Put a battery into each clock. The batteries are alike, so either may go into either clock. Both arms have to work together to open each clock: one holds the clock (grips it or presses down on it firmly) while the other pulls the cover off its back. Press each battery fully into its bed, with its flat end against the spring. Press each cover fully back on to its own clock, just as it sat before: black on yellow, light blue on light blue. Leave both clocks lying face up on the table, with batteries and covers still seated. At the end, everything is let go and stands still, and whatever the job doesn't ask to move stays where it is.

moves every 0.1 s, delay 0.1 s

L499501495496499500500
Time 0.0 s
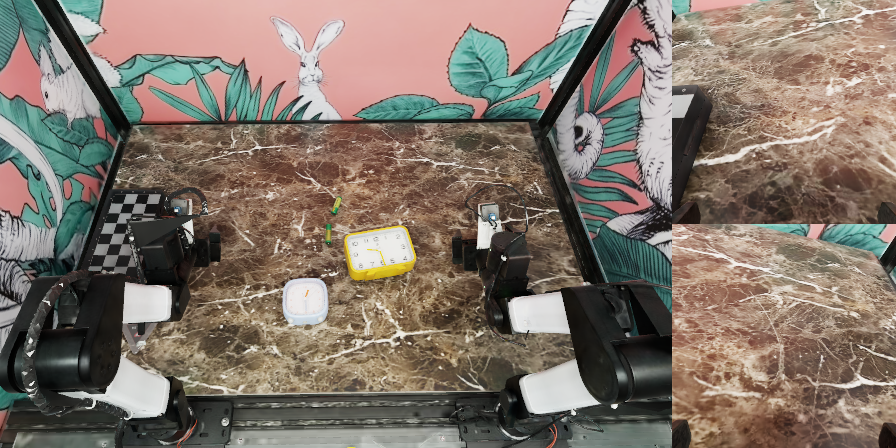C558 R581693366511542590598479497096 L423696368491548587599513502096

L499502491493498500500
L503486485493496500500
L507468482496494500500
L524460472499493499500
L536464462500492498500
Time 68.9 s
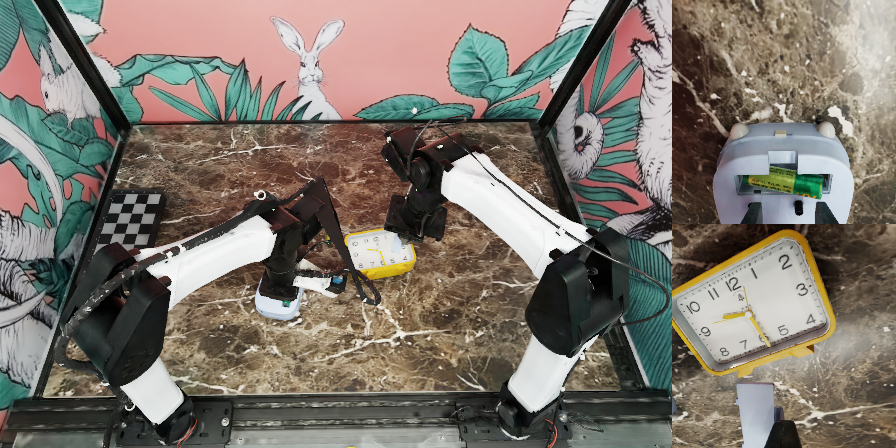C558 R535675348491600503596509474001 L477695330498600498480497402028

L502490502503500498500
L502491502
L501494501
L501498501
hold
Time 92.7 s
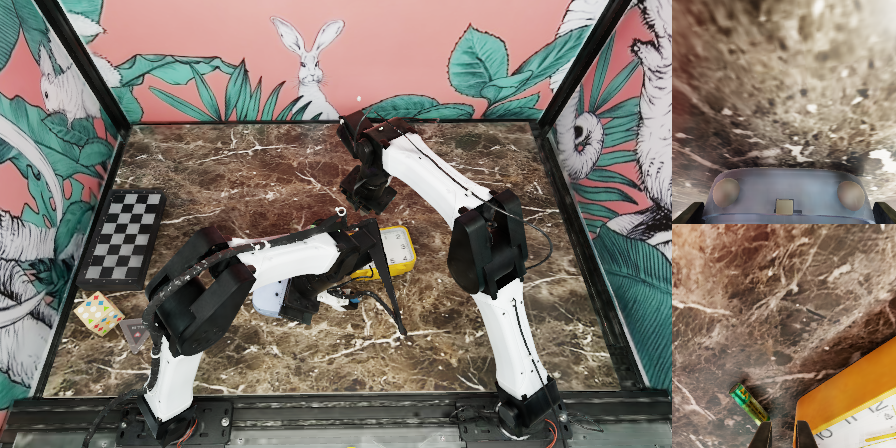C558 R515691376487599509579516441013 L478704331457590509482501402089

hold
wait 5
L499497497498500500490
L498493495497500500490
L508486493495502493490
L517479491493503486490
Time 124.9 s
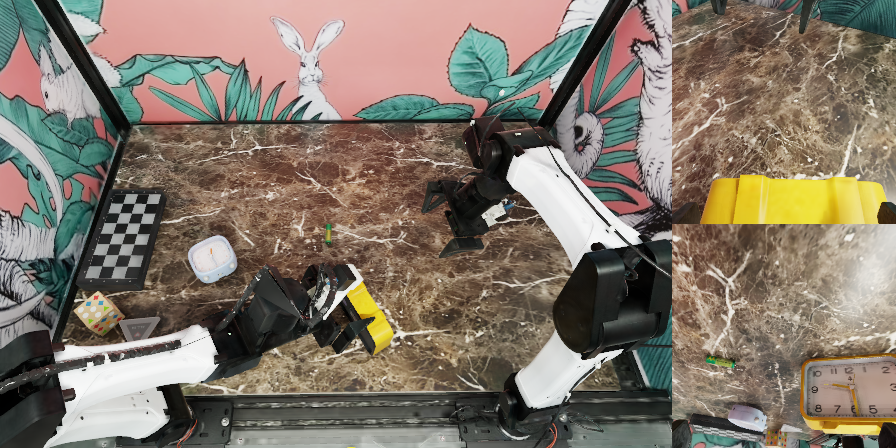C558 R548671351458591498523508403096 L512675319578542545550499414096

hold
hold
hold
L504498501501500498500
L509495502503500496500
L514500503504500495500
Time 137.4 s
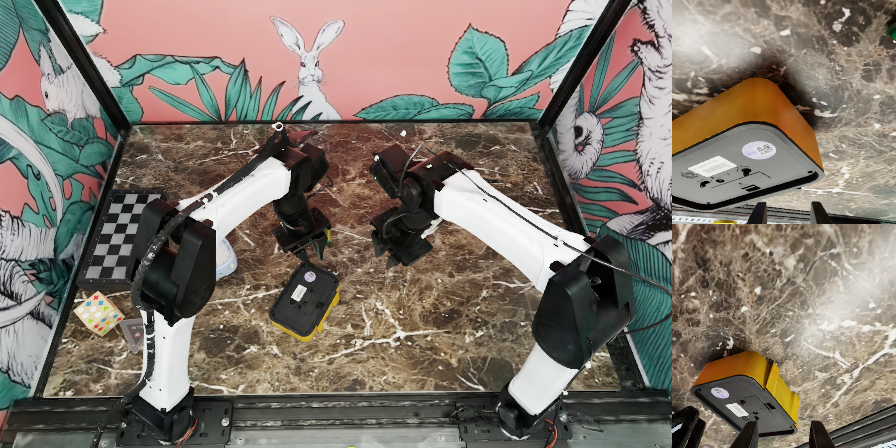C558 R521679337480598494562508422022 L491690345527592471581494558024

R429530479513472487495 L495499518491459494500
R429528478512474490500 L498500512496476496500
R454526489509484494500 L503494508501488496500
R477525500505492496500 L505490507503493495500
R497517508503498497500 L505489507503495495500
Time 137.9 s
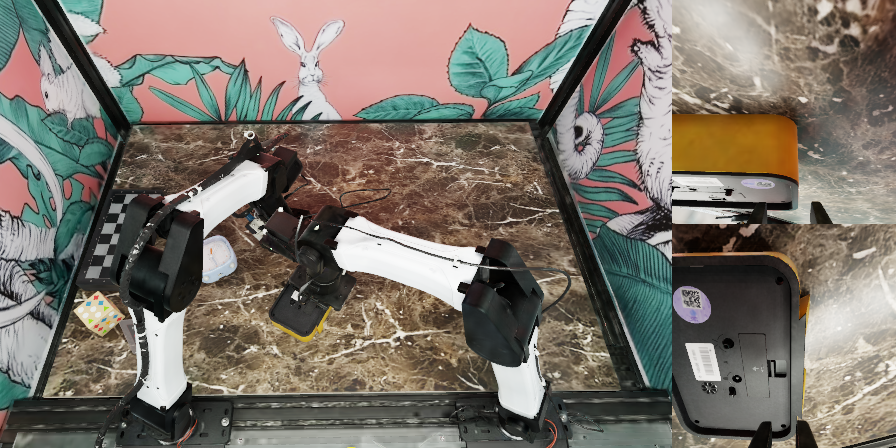C558 R494689322494600500587505451013 L486695348537589473552504585024

R502513513503501497500 L505487506503496495500
R502513510502500497500 L504487506503496495500
R502513507501500497500 L504487506503496495500
R502513507 L504488505503497496500
R501513506 L503490503503498497500
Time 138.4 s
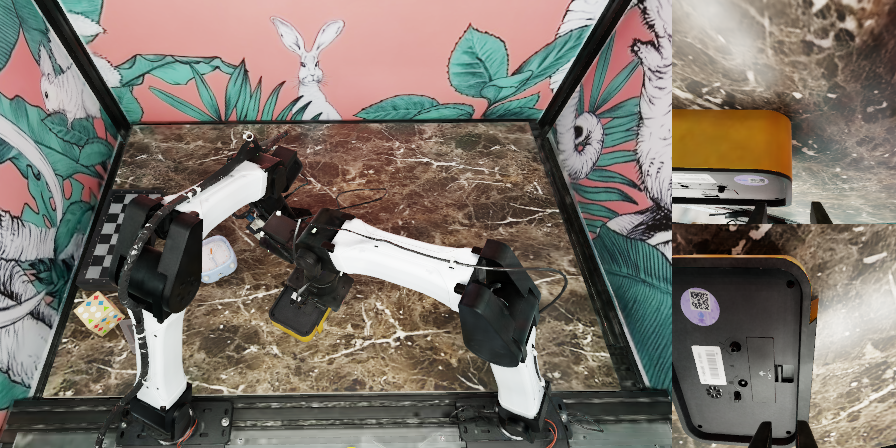C558 R493689323494600502587506452013 L487694349540588475550502587024

R501512505 L501495502
R501508504
R501503503
L499502500
L499502500
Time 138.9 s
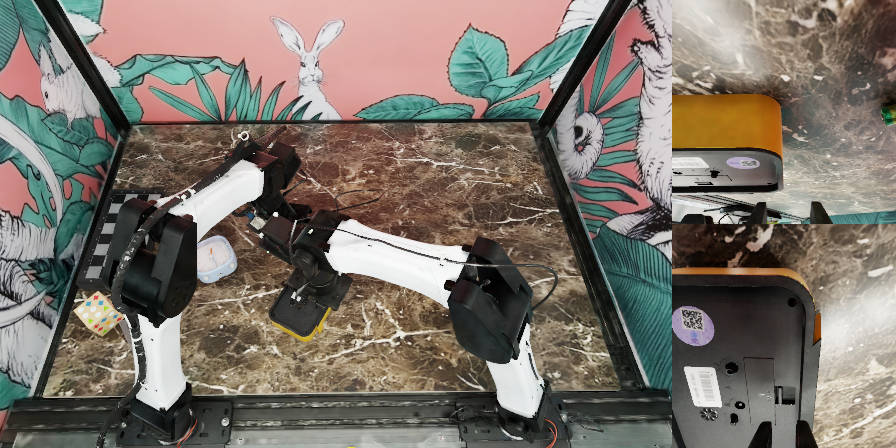C558 R494693325496600503587505452013 L488692349542588478548499588024

L499501500
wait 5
R499500499 L502506499501501500500
R497501499 L505511499
R495505498500499501500 L504515495
R494508498 L503516493500502501500
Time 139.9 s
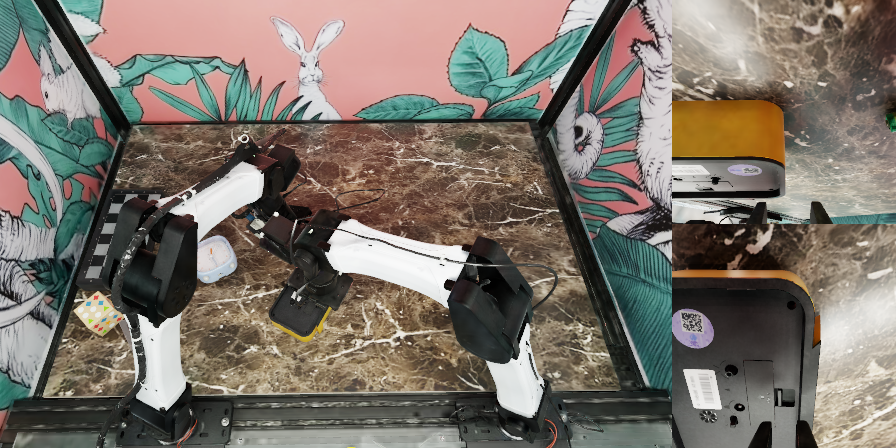C558 R494693325496600503587505452013 L488693349542588478548499588024

R495510499 L503512494
R496511498499499500500 L504505498
R496509498 L505504500
R497507498 L505505500502501500500
R497504498 L505509500
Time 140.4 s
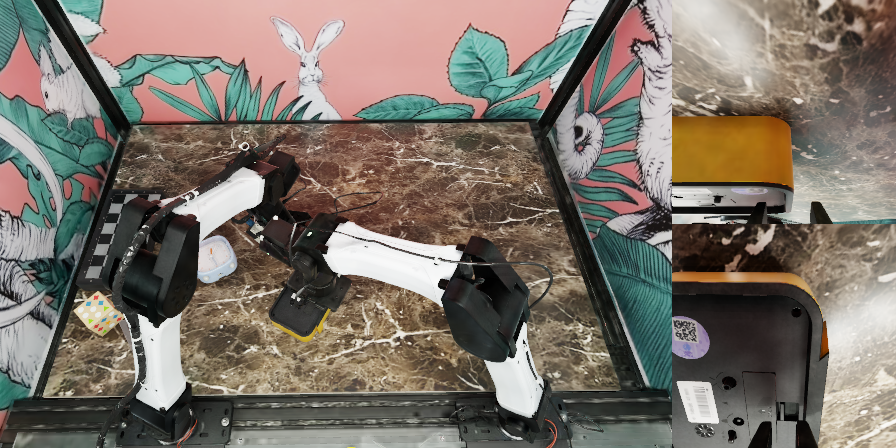C558 R493696325496600503587504452013 L488696348542588477548499588024

R497503497 L504512499
R497502497 L504510498500502501500
R497502497 L503509497
R498502497 L503508497
R498502497 L503508497
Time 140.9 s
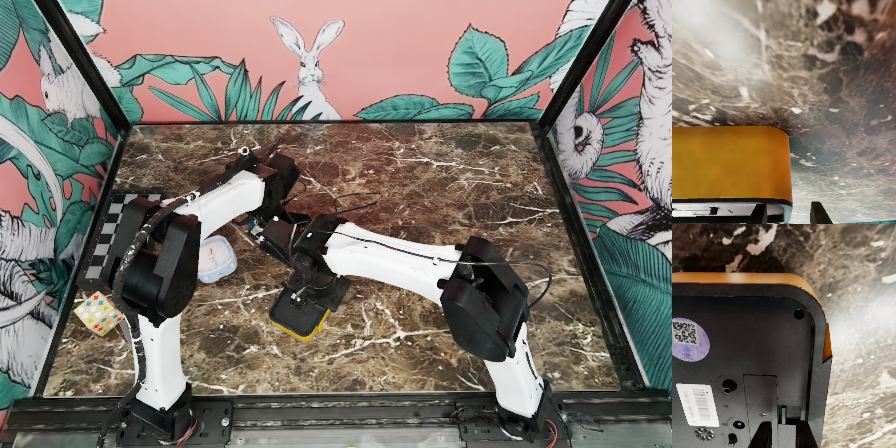C558 R493696325496600503588505452013 L488698348543588478548498588024

R498502497 L503507497
R498501498 L503507497
L502507497499502502494
L501507498499501501494
L499505499499500501488
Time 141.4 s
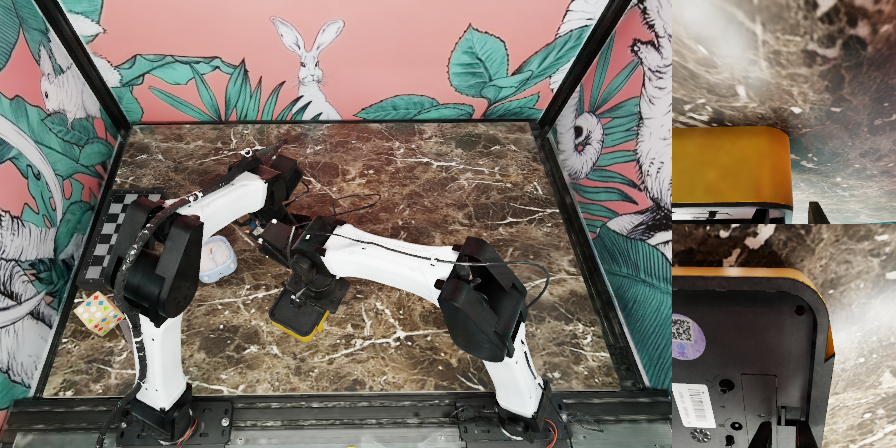C558 R493697325496600502588504452013 L489699347542588478549499587021

L499502500500500501490
L499502500500500501492
L499502500500500500494
L499502499499500501495
L499502499
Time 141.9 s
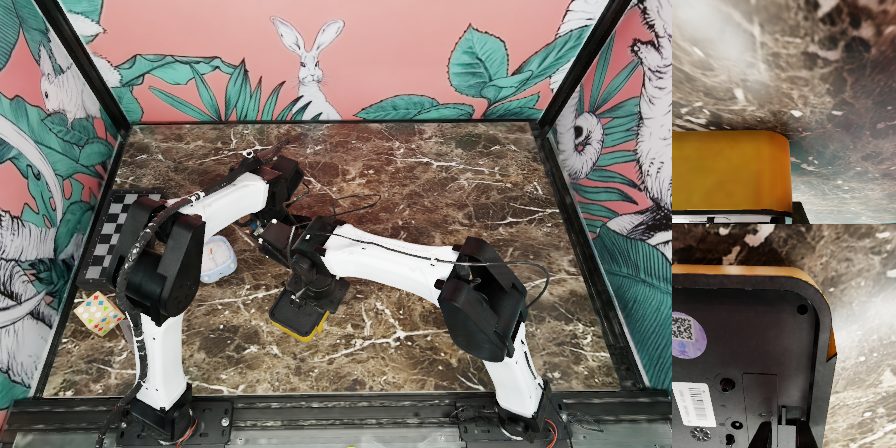C558 R493697325496600502588504452013 L489699347542588477549499587005

L499502499
L499502499
L499501499499500501504
L499501499
L499502499
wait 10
R500501498
R499502497
R500502498
R500502497
R499503498
R499505498
R499508498
R499512498
R501514497
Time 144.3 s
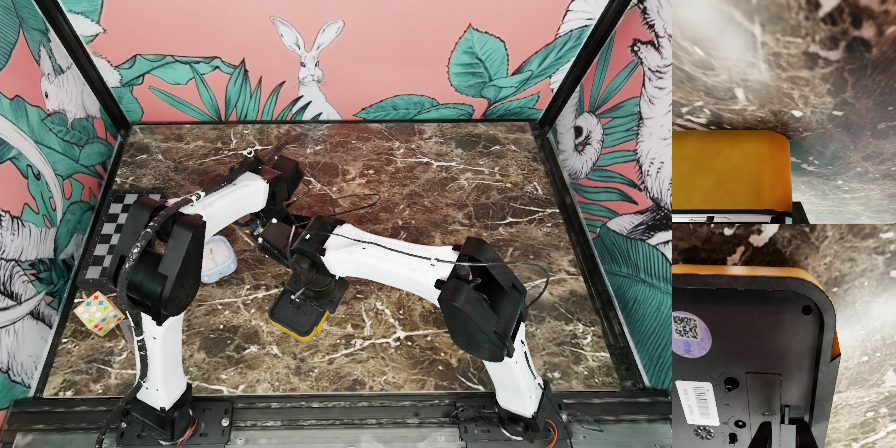C558 R492697325496600502588505452013 L489699347542588477549499587005

R503514496499501498500
R503511496
R501509496
R501507497
R501506497
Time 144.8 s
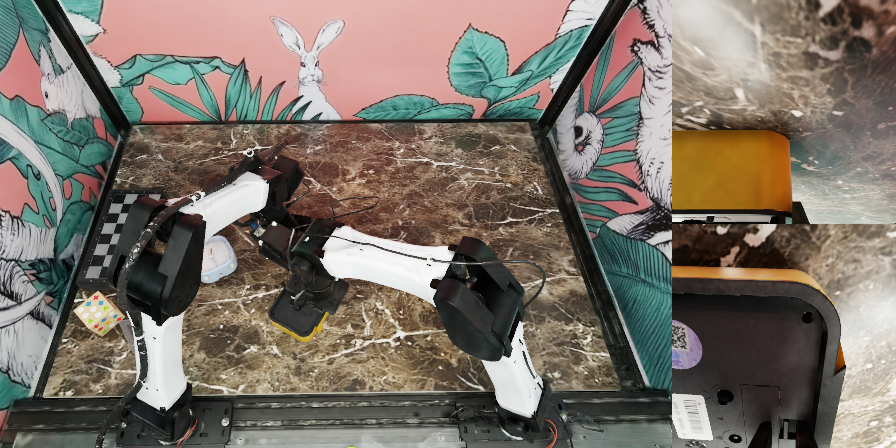C558 R492699325496600502588504452013 L489699347542588477549499587005

R501506497
R501506497
R501506497
R502506497
R502506497
R502506497
R502505497
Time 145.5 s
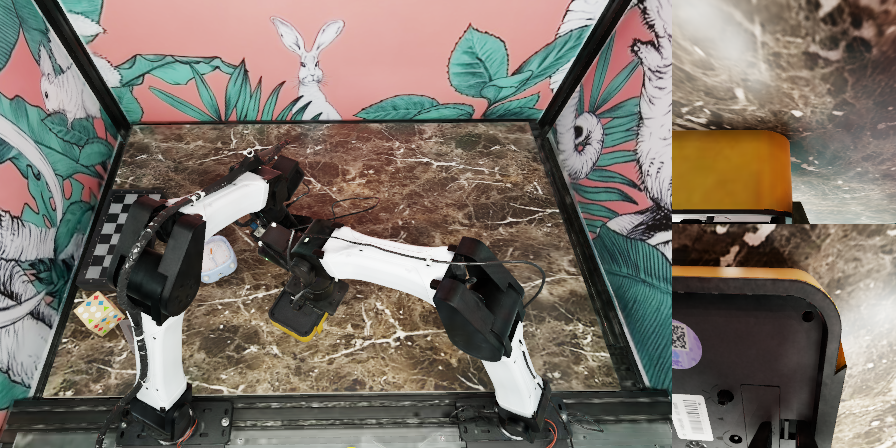C558 R492699325496600503588505452013 L489699347542588477549499587005

R502505497
R502505497
R502505497499500499495
R502505497499500499495
R503505497499500499495
R503505496499500499495
R503506497499499499495
R501506498
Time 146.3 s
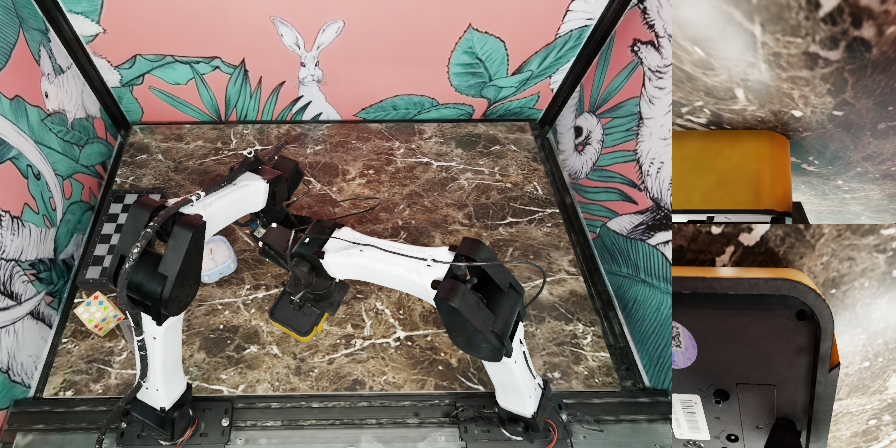C558 R493699324497600502587504451001 L489699347542588477549499587005

R501506498
R501506498
R503504498
R504503497499500498500
R505498499
R505493500
R504484500
R504475501
R503472501
R503471502500500500500
R503478501
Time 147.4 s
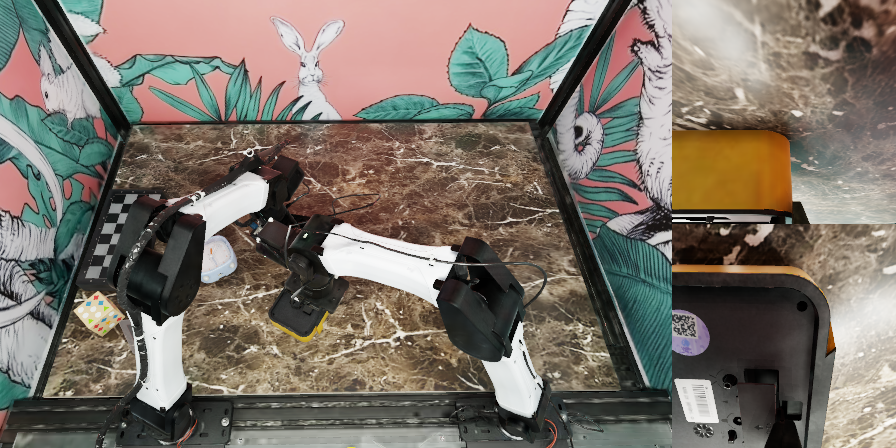C558 R492696325497600502587503451001 L489699347542588477549499587005

R504483501
R502484502
R500484503
R499484503
R499484504501500503500
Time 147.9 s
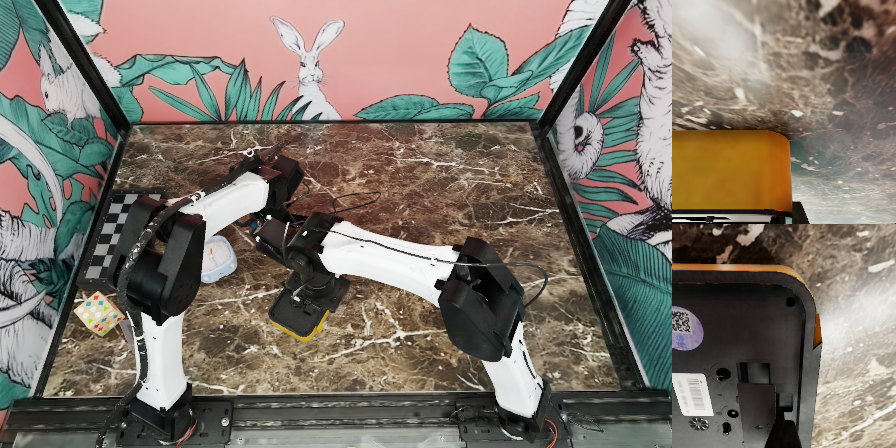C558 R493695324499600501587501451001 L489699347542588477549499587005

R499486503
R500488503
R500490501
R499491501
R499494501
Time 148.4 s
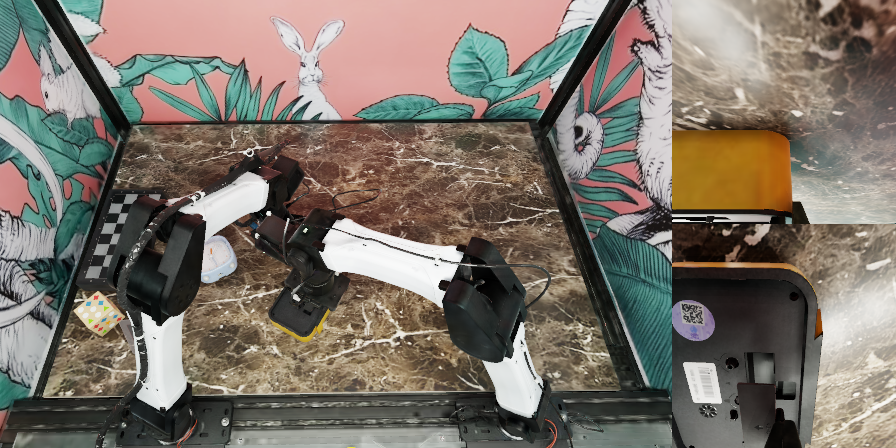C558 R493692324498600501587502451001 L489699347542588477549500587005

R499498501
hold
hold
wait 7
R506499501 L499501499500500500520
R512496503 L499501499500500500520
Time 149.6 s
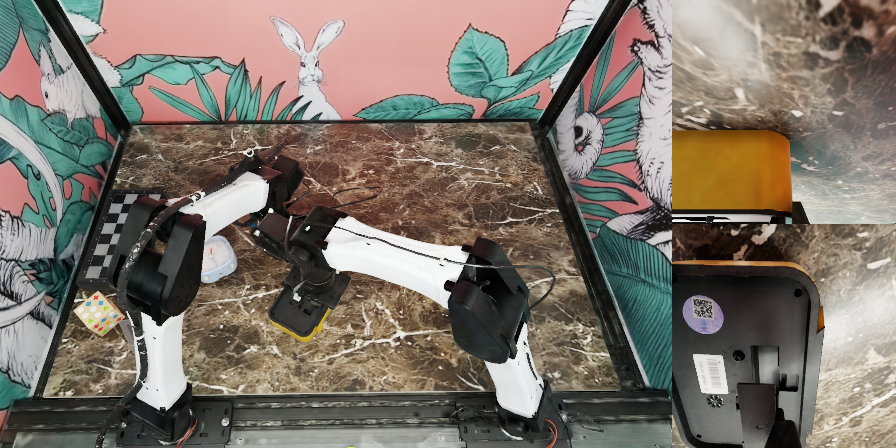C558 R493690324497600502588504452001 L489699347542588477549499587008

R527489507 L499501499500500500513
R541482509 L498501499
R551478511 L496497495498500502500
R554477511 L495493492496500502500
R556482510499497498500 L495483492497500502500
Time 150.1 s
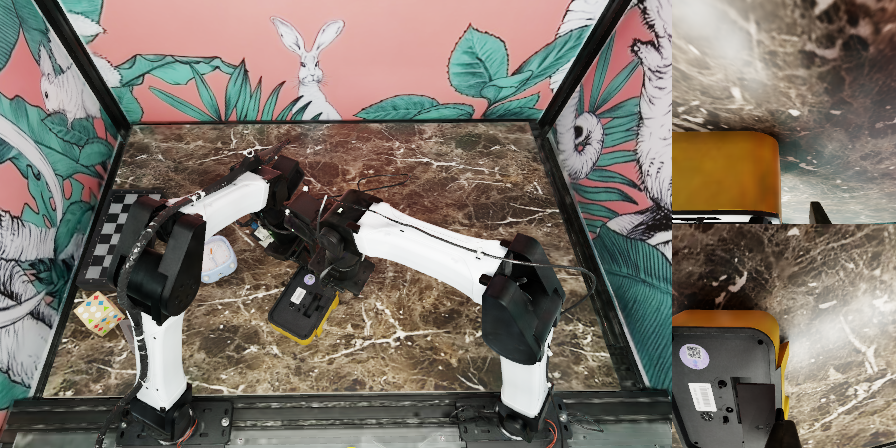C558 R505684330495600503586506450001 L489699347542588477549500587024

R557486509498496497500 L496473494
R558490508497496497500 L501469501
R558492508497496497500 L507466509505500496500
R556494507498495498500 L509470510506500494500
R554496507498495498500 L508476507505500494500
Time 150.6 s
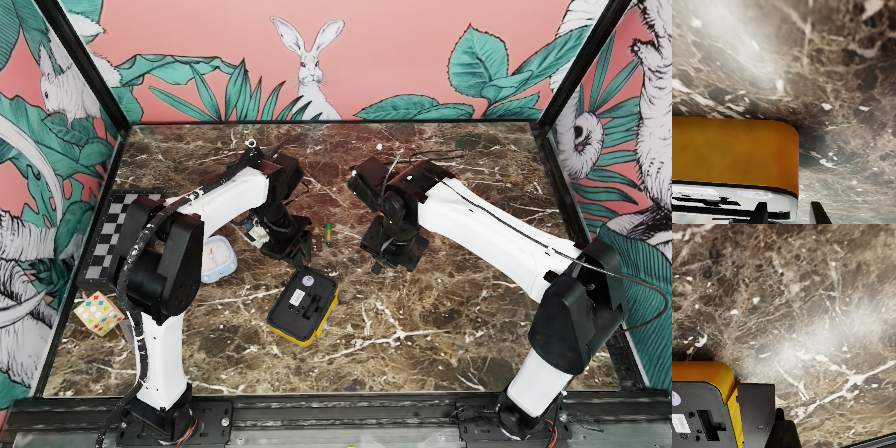C558 R528677337495600504585506448001 L486697345536589472549507587024

R542498504498495499500 L504476511510508499500
R530500502498495499500 L500475516516516504500
R514503497498495499500 L507472533528531507500
R505504494497496499500 L513474545537542510500
R501505493497497499500 L521481555542549512500
